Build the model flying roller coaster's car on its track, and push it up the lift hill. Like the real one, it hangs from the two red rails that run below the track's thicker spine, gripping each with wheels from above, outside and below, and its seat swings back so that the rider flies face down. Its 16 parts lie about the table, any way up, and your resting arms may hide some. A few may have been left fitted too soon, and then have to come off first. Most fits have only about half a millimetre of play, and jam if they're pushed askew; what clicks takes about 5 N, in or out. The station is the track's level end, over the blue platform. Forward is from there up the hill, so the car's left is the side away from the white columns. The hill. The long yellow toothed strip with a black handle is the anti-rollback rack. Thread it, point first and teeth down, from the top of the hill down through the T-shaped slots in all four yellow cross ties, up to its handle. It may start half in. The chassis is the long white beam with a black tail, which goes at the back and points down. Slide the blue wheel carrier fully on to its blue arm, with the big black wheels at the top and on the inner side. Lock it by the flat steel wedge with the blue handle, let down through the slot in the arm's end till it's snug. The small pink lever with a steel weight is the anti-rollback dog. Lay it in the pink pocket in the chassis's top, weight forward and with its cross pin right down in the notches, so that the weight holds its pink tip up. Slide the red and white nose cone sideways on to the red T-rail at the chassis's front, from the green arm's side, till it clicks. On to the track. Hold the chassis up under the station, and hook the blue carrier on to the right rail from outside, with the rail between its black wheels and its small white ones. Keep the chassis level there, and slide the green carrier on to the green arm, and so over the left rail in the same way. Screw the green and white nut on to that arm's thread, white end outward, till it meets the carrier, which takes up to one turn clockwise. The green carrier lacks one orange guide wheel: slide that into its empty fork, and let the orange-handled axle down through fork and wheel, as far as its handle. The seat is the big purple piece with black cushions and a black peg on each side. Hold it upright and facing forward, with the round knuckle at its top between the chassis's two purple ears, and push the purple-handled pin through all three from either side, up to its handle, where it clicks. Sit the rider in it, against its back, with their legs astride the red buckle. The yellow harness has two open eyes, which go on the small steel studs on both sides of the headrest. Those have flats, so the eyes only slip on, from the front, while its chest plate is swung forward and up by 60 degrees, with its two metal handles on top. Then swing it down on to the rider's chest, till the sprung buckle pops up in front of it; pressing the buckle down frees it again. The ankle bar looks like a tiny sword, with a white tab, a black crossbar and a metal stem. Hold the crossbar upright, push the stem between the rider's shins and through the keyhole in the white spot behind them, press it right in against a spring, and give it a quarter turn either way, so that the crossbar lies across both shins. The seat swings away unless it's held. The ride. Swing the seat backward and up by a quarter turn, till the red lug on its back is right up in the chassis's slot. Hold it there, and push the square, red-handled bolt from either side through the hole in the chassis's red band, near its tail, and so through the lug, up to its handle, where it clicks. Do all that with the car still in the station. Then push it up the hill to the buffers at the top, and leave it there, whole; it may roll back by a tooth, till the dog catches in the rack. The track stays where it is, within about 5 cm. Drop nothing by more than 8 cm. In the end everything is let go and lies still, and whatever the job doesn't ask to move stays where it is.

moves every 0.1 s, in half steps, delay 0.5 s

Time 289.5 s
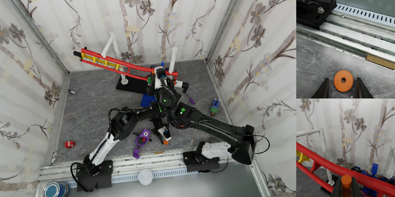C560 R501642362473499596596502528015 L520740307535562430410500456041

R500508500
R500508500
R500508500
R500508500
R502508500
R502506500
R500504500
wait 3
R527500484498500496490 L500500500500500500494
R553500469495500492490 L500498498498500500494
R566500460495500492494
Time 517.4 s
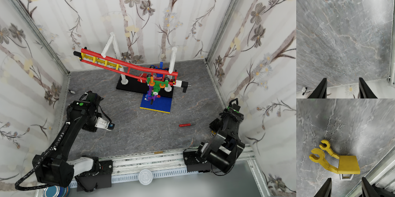C560 R594731317501600499560498420044 L420706321486599505475502403048

hold
hold
R496502500
hold
hold
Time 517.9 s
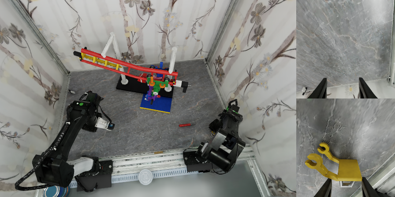C560 R594733317502600499560498420044 L420706321486599505475502403048

hold
R498500500500500502465
R498500500500500502465
R498500500500500500482
R498500500500500500487
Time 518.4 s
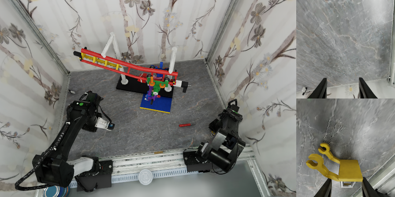C560 R594733317502600499560498420044 L420706321486599505475502403048

R498500500500500502487
R500500498500500502487
R498480498
R498460500
R498440500
